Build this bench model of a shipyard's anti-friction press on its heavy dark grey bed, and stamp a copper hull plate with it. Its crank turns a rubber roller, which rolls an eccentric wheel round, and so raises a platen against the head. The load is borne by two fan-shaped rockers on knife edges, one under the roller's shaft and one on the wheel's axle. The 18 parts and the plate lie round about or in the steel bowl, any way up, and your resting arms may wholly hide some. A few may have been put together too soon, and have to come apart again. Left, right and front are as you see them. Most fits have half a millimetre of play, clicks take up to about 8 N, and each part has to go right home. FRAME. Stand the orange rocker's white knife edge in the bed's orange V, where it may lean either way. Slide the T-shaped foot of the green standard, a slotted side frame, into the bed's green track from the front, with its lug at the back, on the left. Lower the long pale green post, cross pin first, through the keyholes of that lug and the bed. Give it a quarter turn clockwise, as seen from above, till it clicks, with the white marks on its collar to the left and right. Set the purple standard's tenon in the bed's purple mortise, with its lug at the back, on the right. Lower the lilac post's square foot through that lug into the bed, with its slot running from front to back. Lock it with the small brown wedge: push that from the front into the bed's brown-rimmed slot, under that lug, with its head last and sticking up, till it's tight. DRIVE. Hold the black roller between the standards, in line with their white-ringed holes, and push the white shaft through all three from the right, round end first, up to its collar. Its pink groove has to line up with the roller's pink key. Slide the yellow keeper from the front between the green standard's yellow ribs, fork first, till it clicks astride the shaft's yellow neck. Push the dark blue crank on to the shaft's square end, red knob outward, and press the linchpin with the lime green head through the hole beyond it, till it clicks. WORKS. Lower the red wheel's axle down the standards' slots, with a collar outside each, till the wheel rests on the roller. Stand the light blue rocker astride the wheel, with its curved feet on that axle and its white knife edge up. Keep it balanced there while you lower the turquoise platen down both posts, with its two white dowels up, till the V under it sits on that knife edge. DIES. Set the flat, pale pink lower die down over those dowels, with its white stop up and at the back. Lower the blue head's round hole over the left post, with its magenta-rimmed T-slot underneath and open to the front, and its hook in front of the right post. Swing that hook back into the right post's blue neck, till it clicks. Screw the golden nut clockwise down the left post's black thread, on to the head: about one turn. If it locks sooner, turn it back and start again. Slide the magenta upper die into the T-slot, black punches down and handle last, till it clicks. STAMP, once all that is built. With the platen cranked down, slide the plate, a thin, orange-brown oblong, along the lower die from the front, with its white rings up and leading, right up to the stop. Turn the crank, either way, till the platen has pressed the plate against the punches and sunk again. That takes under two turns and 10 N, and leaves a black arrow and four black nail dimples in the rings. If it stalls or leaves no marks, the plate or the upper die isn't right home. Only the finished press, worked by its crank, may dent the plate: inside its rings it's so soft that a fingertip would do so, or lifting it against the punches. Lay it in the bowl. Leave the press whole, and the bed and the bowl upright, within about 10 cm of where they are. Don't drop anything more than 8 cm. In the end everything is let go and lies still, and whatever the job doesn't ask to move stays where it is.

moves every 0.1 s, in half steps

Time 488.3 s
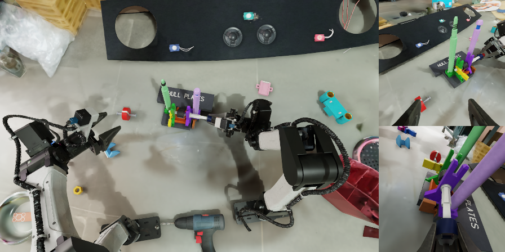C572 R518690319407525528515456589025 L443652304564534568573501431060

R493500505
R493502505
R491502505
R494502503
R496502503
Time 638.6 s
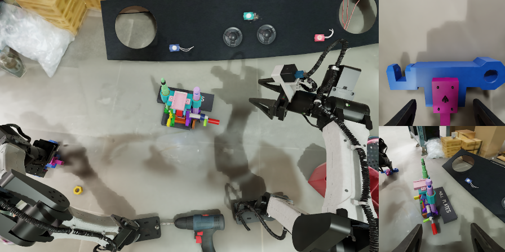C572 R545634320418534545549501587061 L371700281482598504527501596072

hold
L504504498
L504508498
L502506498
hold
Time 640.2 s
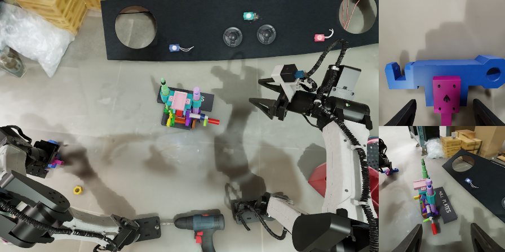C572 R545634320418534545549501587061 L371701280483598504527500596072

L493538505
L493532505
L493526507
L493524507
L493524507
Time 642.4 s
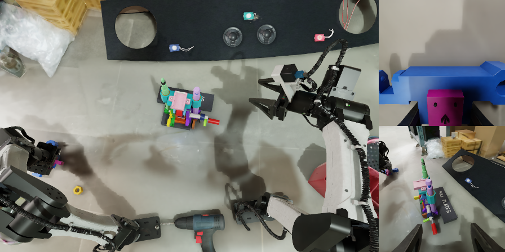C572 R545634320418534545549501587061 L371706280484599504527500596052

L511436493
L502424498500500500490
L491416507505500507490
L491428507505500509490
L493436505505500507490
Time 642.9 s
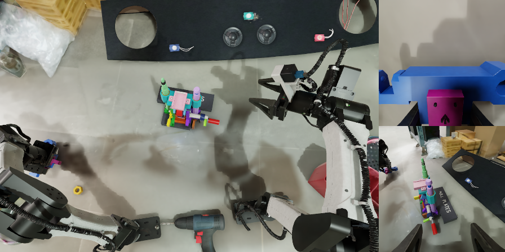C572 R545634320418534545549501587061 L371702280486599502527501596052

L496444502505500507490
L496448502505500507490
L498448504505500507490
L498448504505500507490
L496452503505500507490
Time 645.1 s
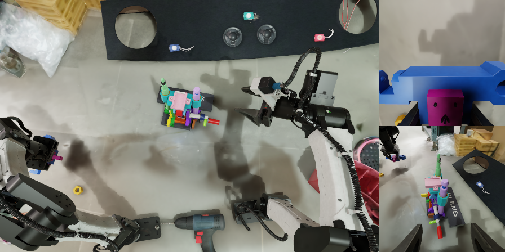C572 R532639313414538535533489594061 L379692283484599503519500598052

R370528440573452467500 L614472506500472498490
R375528451580454471475 L612486504498474498490
R376526461586456476475 L613498500497476496490
R375518469592460485486 L607500497497484496490
R372510476599464494500 L597498494496490498490
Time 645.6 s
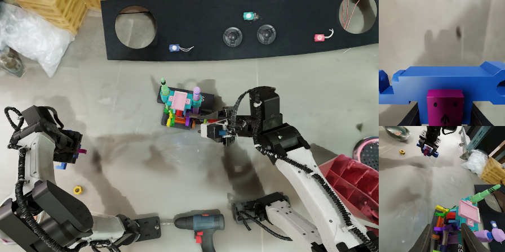C572 R504648297410541516493450586036 L400690288486599502511499599052

R367504480604468507500 L569488494496496500490
R361498483607472517500 L547482496498500502490
R356502489604480525500 L523486491
R354504490599486532500 L512488485
R356506494592492539500 L508490485
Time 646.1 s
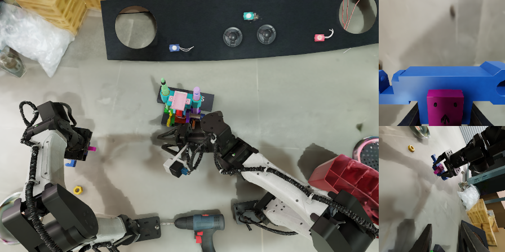C572 R475659287405530508477415548036 L407689289486599503511499599052

R359504497587496545500 L508490485
R361512499577502546500 L508490485
R365514500569506545500 L508490485
R360512505559508543500 L508494487
R355502515553508543500 L507500489
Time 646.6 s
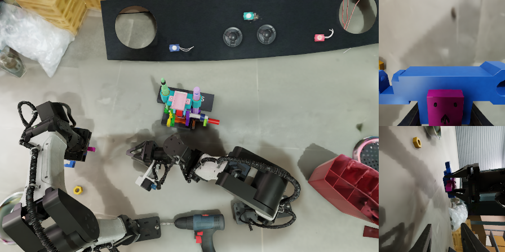C572 R446680282402519505482403517036 L407687288484599503510499599052

R369494518542510539500 L507506491
R387498518532510532500 L505506495
R419488516523510527500
R442480515517508522500
R471472511512508518500
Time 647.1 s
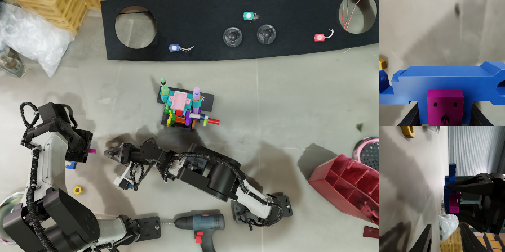C572 R427686284401509507492400505036 L408688287485599501511500599052

R485470508510508515500
R494472503508506513500
R496474502508506513500
R496474502506506513500
R496474502506506513500
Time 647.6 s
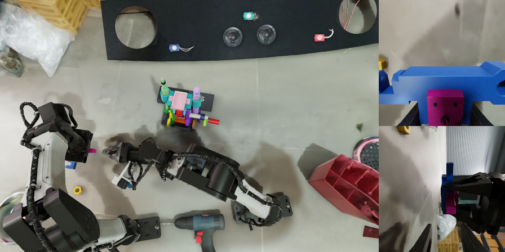C572 R426685285401507508493400503036 L408688287485599501511500599052

R496478502506506513500
R498484502505504509500
R498490504503502506500
R500492502
R500496502
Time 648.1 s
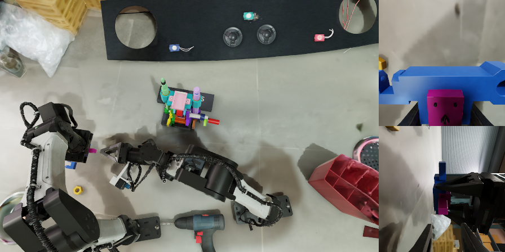C572 R425683285401502510499400501036 L408688287485599501511500599052

hold
hold
R500504500
R500504500
R500504500
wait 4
R492506503498502500500
R483508506
R475512507
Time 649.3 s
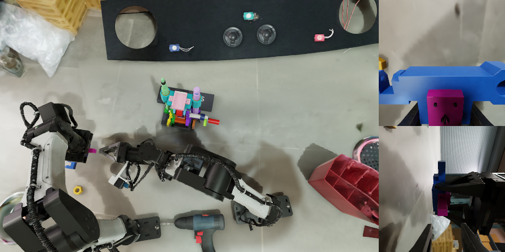C572 R424683286401500510500400500036 L408688287485599501511500599052

R473514507
R473514503
R476516499495502495500
R478516495495502493500
R480518498495502493500
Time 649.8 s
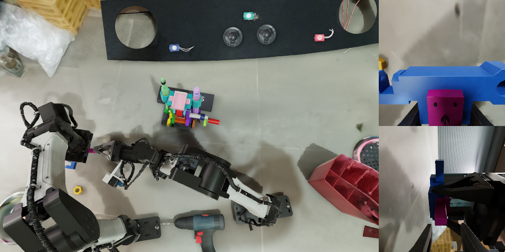C572 R419682287401498511502400499036 L408688287485599501511500599052

R480518498495502491500
R480520500495502491500
R480520500495502491500
R480518500495502493500
R480518498495500493500
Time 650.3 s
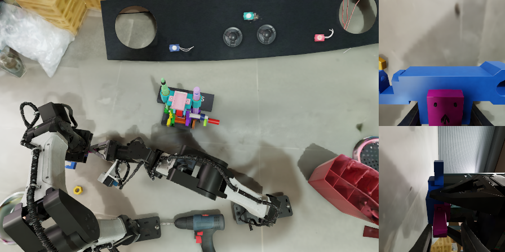C572 R415682287401498511502400499036 L408688287485599501511500599052

R482516498495500493500
R488516497495500493500
R495516495495500493500
R497518496495500493500
R497518496495500493500
R497518496495500493500
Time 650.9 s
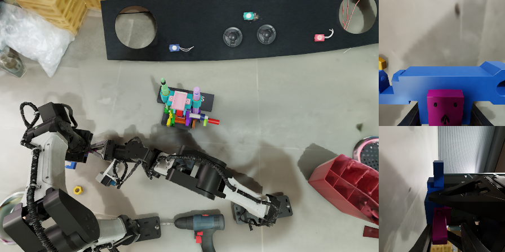C572 R414682287401498511502400499036 L408688287485599501511500599052

R497516496495500493500
R498514496497502496500
R498510498
R500506498
hold
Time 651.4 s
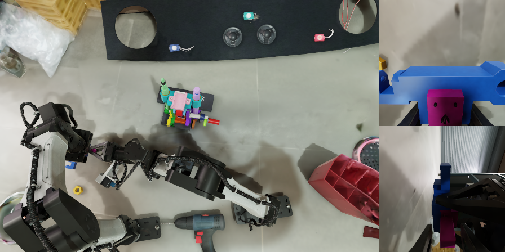C572 R413684287401501511499400500036 L408688287485599501511500599052

hold
hold
hold
hold
R500498500500498500464
R500498500500498500464
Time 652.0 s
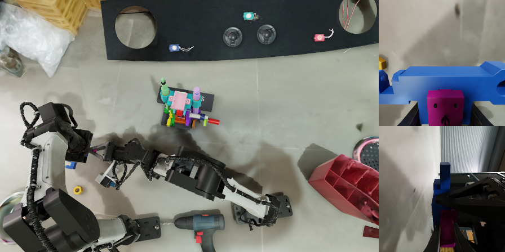C572 R413684287401501512499400501015 L408688287485599501511500599052

R500498500500498500486
R500498500500498500485
R500498500500498500485
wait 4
L500500500500500498517
L500500500500500498517
L500500500500500498516
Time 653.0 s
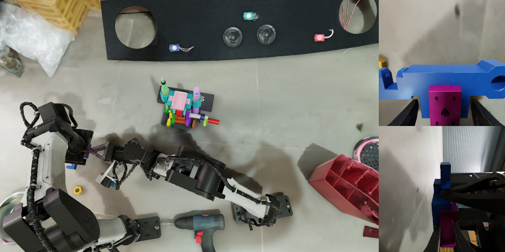C572 R413686287401504512497400502015 L408688287485599501511500599067

R500488498
R500482498503500508490
R500480498503500508490
R500482498503500508490 L507486493496500498500
R500482500503500508490 L516470486493500495500
R500482500503500506490 L519452480491500495500
R500488500 L521438474489500495500
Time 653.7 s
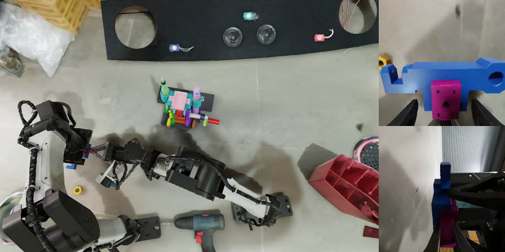C572 R413685287401502512498400502015 L408684287486599500511502599068

R500492500 L524414471489500495500
R500494500 L526390469489500495500
L521374476494498497500
L519372478496498498500
L514400486498498500500
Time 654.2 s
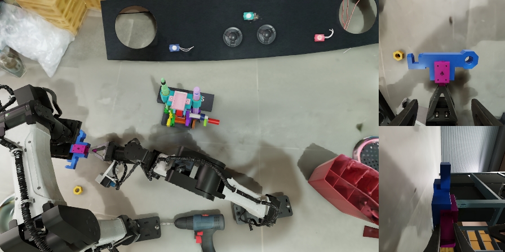C572 R413684287401501512499400501015 L408664289485599501511500599068

L509426491500500500500
L512462487
L512484485494500497500
L512496485492500497500
L509498489494500497500
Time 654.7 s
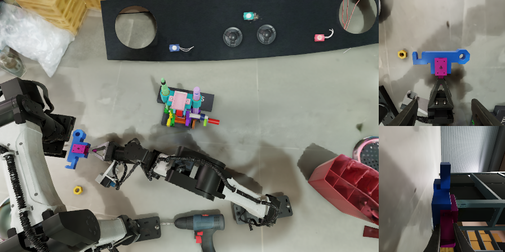C572 R413684287401501512499400501015 L408657289484599503510499599068

L509498491
L509498491
L507498493
L505496495
L502496498
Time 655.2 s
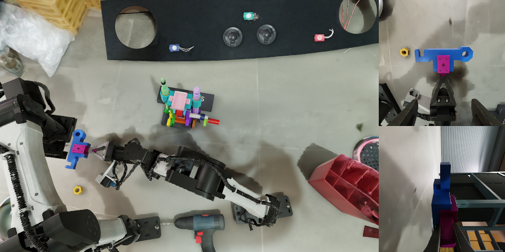C572 R413684287401501512499400501015 L409657287485599501511501599068

hold
hold
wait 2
R500500500480500502490
R502500502459500503490
R502496504433500506490
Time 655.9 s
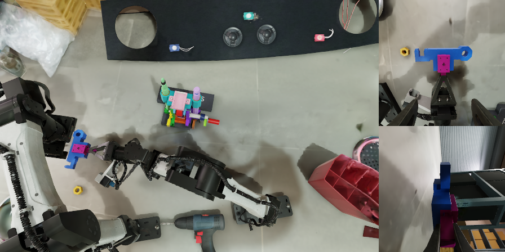C572 R413684287401501512500401510015 L409657287485599501510501599068

R501492506414498508490
R502490504404498508490
R500486504400498510490
R501480506398498510490
R501474506398500512490
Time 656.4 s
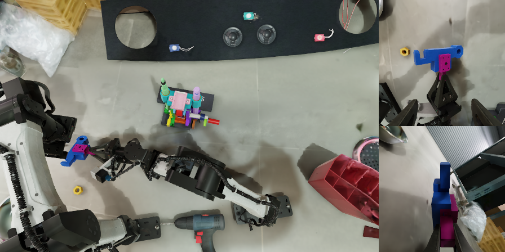C572 R413685286401503511504420560016 L409657287485599501510501599068

R501470508398500512490
R501466508398500514490
R501462508400500514490
R501460508399500516490
R501458508399500516490
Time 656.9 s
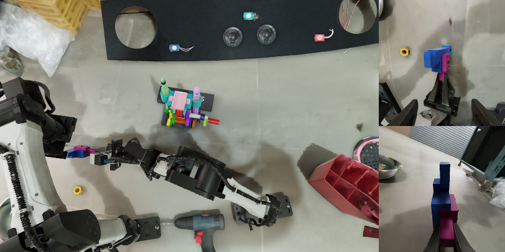C572 R413686286401504510508462592016 L409657287485599501510501599068

R501456508399500516490
R501458508399500516490
R501458508401500516490
R501458508401500518490
R499460508401500518490
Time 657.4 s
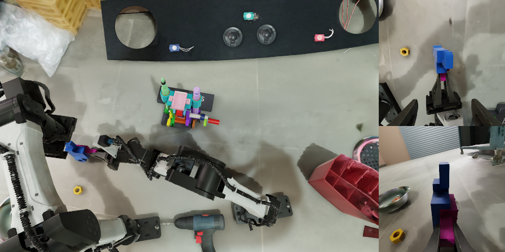C572 R413686286401504510510527596016 L409657287485599501510501599068

R499462508401500518490
R499464508403500518490
R499466508403500518490
R499468506403500518490
R499472506403500518490
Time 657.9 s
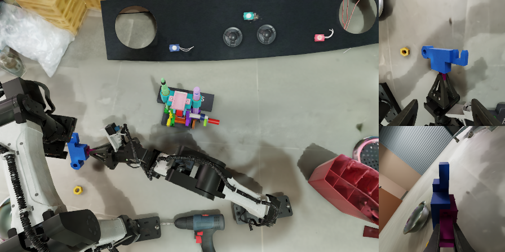C572 R413686286401504510509577564016 L409657287485599501510501599068

R498476504403500520490
R498478504407500519490 L491510509505498511500
R498482502411500519490 L482518518509496523500
R498488502425500517490 L484534518510496531500
R498492502438500515490 L486540514514494538500
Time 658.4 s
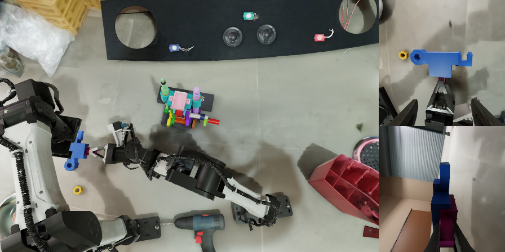C572 R413685286400502509504599516016 L410662288478598500511503599068

R498496502456500511490 L486536512515494542500
R498500502473500509490 L484532512517494544500
R498500502485500506490 L487536510517494544500
R498500502493500505490 L489542507515494542500
R498502502497500506490 L496538500510498533500
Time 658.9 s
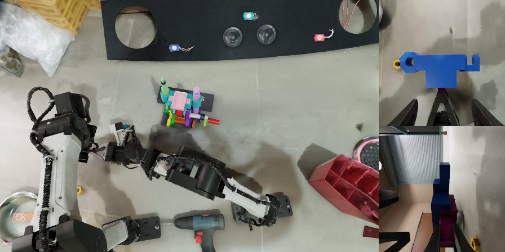C572 R413685286400502509502600500015 L412673287459591502512504599068

L501532494505500525500
L495514495508498517500
L490500497508496513500
R498496502 L488492499509496509500
R498492502 L490492499507496509500
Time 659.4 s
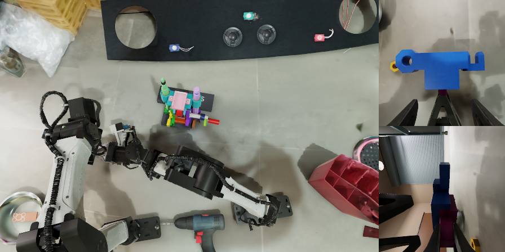C572 R413685286400500509500600500015 L413677287454589502513504599068

R498494502 L490494497507498507500
L492494497505498507500
L494494497505498507500
R500504498 L494498497
hold
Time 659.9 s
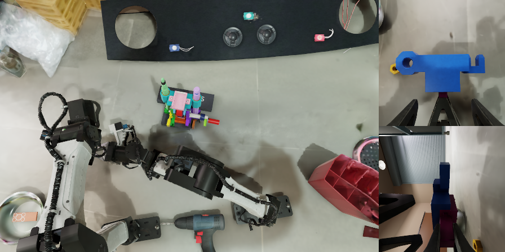C572 R413684286400499509499600500015 L412676287451587504511502599068

R500504500
hold
R502504500
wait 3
L492508503
L483516508504500498500
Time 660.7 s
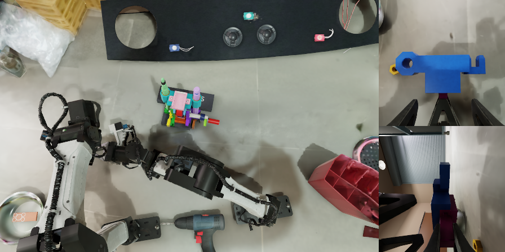C572 R413684286400499509499600500015 L411676287450587505511501599068

L479522508
L479526506
L481526506
L485528508
L487530508498506498500
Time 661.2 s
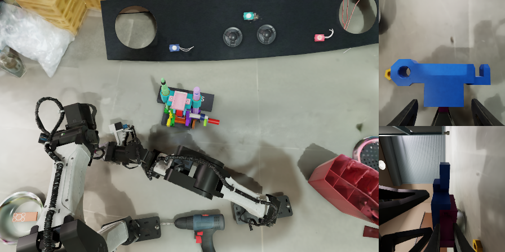C572 R413684286400499509499600500015 L408679287449586506509498600068

L489534509497506496500
L489536505495504495500
L490538501493504495500
L494534501491504493500
L498528502493506493500
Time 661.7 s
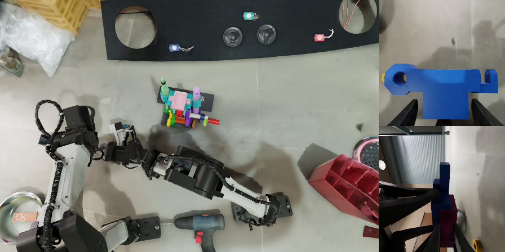C572 R413684286400499509499600500015 L406682287448586506509499600068

L500522504493506493500
L502520504495506493500
L502520502495504493500
L502520502495504493500
L502518502495504493500
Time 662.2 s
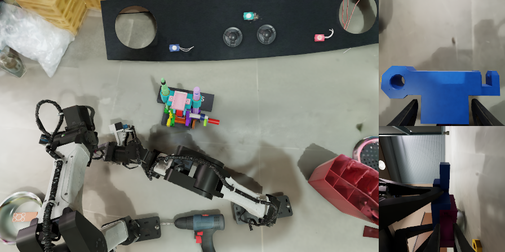C572 R413685286400499509499600500015 L406684287449586505510500600068

L504512502497504496500
L502506502
hold
hold
hold
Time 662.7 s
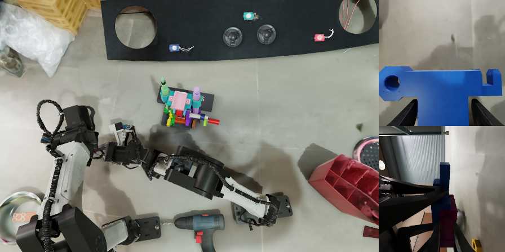C572 R413685286400499509499600500015 L406685287451587505511501599068

hold
L502502498
L502504498
L502502498498500502460
L502502498498500502460
L502500500500500502460
L500500500500498502460
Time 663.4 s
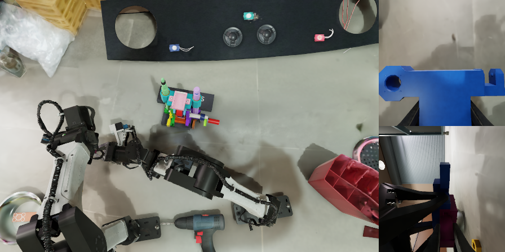C572 R413685286400499509499600500015 L406685287451587505511501599052

L500500500500498502460
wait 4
R502502502 L494496499
R503504504500500498490 L488494501501496506490
R503506504 L484492502501496506490
R503506506498502498490 L482488502503496508490
R505506507 L479486506503496510490
R505508509 L477482507505496513490
R505508509 L475480507504496515490
R507510509 L473478507506494515490
R507510509 L473478507504494515490
R507508509 L473478507504494515490
R507510509 L473478507504496515490
R507510509 L473478507504496515490
R507508509 L473478507504496515490
R507508509 L473478507504496515490
R505508509 L473478507504496515490
R505508509 L475480507504496515490
R505508509 L475480507504496515490
R505508509 L475480507504496515490
R505508509 L475480507504496515490
R505508507 L475480507504496515490
R505508507 L475480507504496515490
R505508509 L475480507504496515490
R505508507 L475480507504496515490
R509516509498502496490 L459472507508492521490
R511522511497502494490 L444464509509488529490
R511522511497502494490 L444464509509488529490
R511522509497502494490 L446464510509488529490
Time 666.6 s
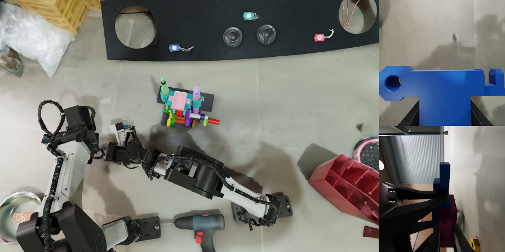C572 R413686286400500509500600500016 L406686287451587504511502599052

R511522509497502494490 L446464510509488527490
R509522509497502494490 L449464508509488527490
R507522507497502494490 L449464506507488527490
R507522507497502494490 L451464506507488525490
R507522507497502494490 L451466504507488525490
R507522507497502494490 L451466504507488525490
R507522507497502494490 L451464504507488525490
R507522507497502494490 L451464504507488525490
R507522507497502494490 L451466504507488525490
R507522507497502494490 L451466504507488525490
R507522507497502494490 L451466504507488525490
R507522507497502494490 L453466504507488525490
R507522507497502494490 L453466506507488525490
R500500500500500500490 L500500500500500500490
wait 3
R502500500 L490496501
R506502501 L484494502502500504490
R508502501 L479492504
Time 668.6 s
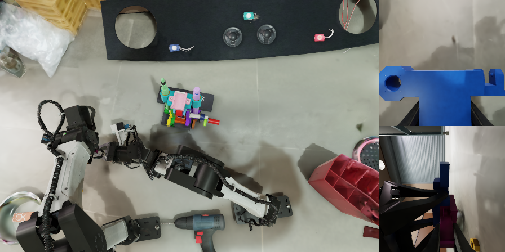C572 R414686287400499509499600500016 L405686287450586504510501599052

R510502501 L473490503503498506490
R510502501 L473490505501498506490
R508502503 L479492506
R506502503 L489496505498504498490
R504500502 L497496506499508494490
